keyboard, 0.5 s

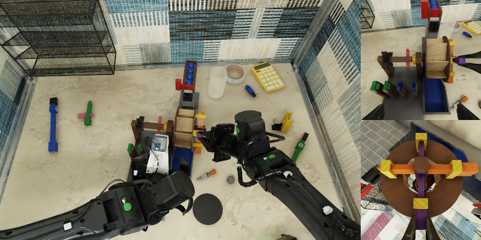R 58 660 317, -66 55 51, -10 62 -78, 13. L -51 627 230, 10 57 81, 99 1 -13, 94. Camera 827, -1 87 49, 100 1 0

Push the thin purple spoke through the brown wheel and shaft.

R> a1 f8 s9 i1 l1 x13
